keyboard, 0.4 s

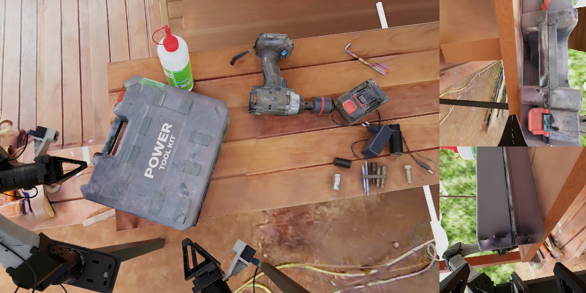R -60 716 -42, -51 17 84, 10 99 -14, 93. L -346 764 151, 95 21 25, 24 -97 -7, 0. Camera 769, 0 97 25, 100 0 0

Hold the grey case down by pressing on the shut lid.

L> d2 f3 s8 k1 l1
